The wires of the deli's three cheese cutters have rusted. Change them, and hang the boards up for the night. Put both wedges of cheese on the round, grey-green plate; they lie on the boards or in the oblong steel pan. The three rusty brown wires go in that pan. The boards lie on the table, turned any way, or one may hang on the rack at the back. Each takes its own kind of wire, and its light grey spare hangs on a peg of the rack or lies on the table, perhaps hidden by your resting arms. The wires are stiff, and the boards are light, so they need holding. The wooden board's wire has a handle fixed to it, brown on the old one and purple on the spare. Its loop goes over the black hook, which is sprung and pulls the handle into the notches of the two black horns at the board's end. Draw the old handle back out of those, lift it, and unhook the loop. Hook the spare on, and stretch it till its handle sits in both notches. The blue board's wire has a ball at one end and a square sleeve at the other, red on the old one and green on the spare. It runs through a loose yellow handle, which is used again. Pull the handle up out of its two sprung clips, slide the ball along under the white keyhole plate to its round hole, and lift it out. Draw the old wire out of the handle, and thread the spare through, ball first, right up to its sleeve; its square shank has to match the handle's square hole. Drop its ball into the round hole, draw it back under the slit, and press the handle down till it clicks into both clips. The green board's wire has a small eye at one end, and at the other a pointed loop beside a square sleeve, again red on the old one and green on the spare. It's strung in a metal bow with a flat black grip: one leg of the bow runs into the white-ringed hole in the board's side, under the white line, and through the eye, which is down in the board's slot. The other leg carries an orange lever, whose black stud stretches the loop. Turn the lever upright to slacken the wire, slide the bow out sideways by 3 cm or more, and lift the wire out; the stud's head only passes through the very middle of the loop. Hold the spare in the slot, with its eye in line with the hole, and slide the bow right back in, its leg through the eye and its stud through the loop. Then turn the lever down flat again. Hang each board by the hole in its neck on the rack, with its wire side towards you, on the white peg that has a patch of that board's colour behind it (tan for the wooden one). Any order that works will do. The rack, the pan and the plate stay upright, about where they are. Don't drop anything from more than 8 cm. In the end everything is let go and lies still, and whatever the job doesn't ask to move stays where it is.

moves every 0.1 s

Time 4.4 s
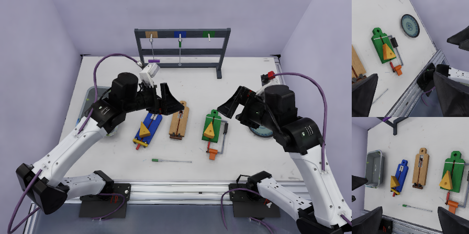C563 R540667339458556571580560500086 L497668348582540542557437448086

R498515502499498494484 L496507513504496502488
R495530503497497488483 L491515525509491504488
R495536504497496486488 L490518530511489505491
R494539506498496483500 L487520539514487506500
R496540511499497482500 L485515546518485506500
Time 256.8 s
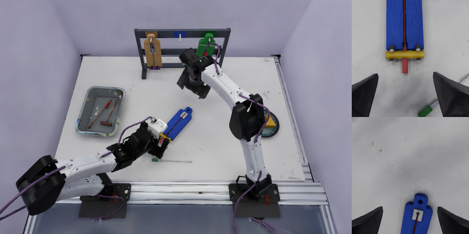C563 R516719391505593537586515451085 L479730340551559562576502436085

R495534463468511506500
R496534464468511506500
R500536468472510504500
R502536473476508502500
R503533478481507501500
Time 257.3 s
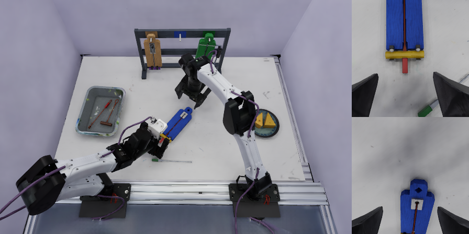C563 R512729383497599512581509442085 L479730340551559562576502436085

R504525482486505500500
R506523486489504498500
R508523487491504497500
R509525488492504496500
R509527489492504496500
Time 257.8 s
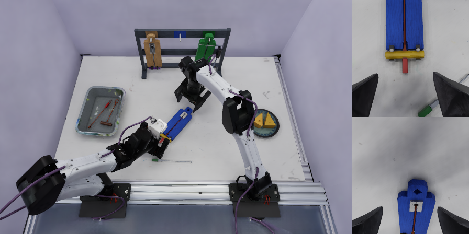C563 R511733381496600506580507440085 L479730340551559562576502436085

R509526490493503497500
R508524492494503497500
R508525491493503497500
R508521492494503497500
R509519492493503497500
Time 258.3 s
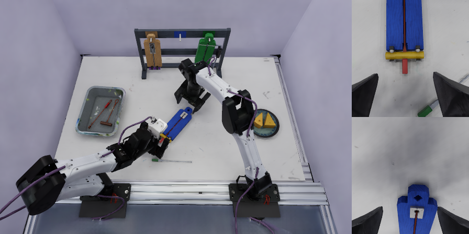C563 R511736382495600507579508440085 L479729341551559562576502436085

R510518490493503496500
R510517489493503496500
R510516490493503496500
R510516489493503496500
R509513491493503496500
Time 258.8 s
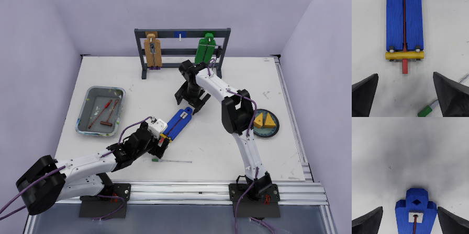C563 R511739381496600505579506439085 L479729341551559562576502436085

R507509492495502497500
R505504494496501498500
R502500496
R501498498
R500498499
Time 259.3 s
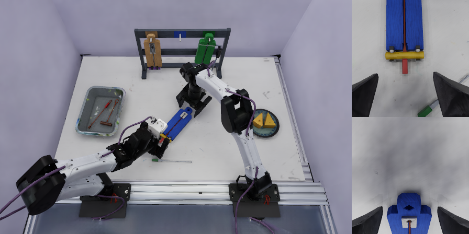C563 R513741379498600501578502437085 L479729341551559562576502436085

R499498500
R499498501
R499498501
R499498502
R499498502
R499498502
R499498502
R499498502
R499498502 L500500500499500500460
R499498502 L500500500500500500460
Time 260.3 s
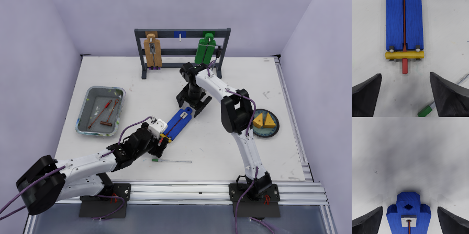C563 R513741379498600500578502437085 L479729341551559562576502436060

L500500500500500500460
L500501500500500500480
L500501500500500500485
L500501499500500500495
hold
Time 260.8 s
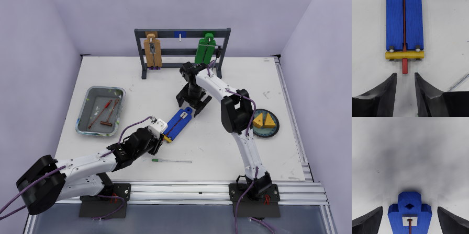C563 R513740379498600501578502437085 L479729340551559562576502435027

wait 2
R493502491 L499503502
R486503483 L498507503
R487503483 L498506503
R483502480 L500512505
R480497482 L501516506
R480495483504501501500 L501520507
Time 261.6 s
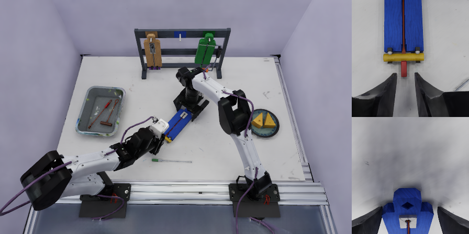C563 R509743374499600498578500437085 L480733341551560562576502436027

R485494486503501501500 L500515506
R487495487503501501500 L501508507
R489495489503501501500 L502505507502499498500
R491495489 L501507506
R489495488 L499509505
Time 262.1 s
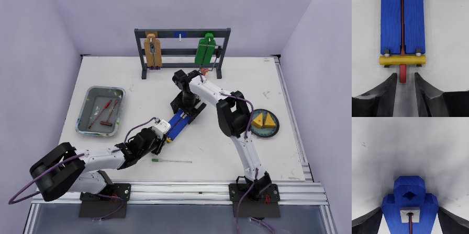C563 R506744371498600499577501437085 L482737343551560562577501436027

R489496487 L499508505
R489496487 L499508505
R491496487 L498508505
R494496489 L497506504
R496496491 L496504503
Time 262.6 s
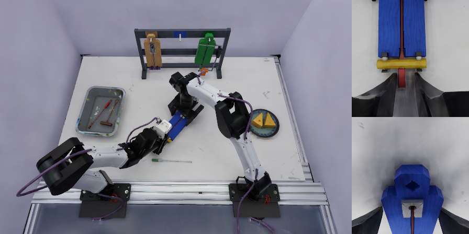C563 R503744369498600500577502437085 L483739344551560562577501436027

R497496493 L495502502
R497496493 L494503501
R497496493 L494503501
R497496493 L494503501
R498496495 L495503501
